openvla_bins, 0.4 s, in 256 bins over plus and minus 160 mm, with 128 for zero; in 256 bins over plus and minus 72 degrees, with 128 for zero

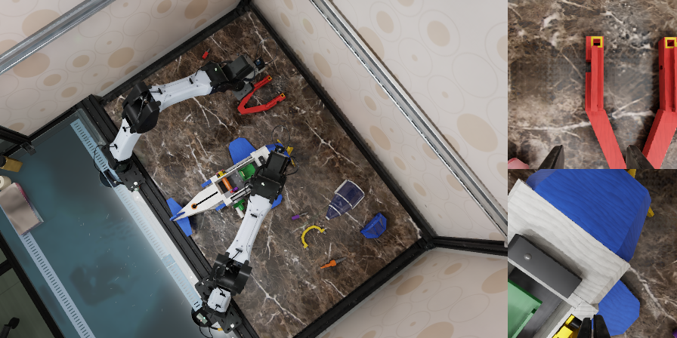R 54 28 1231, 8 -9 99, 94 35 -4, 3. L -26 -305 1322, 35 -11 93, 58 81 -12, 45. Camera 1346, 0 -15 -99

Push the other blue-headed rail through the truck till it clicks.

125 132 135 128 129 128 7 128 128 128 128 128 128 124
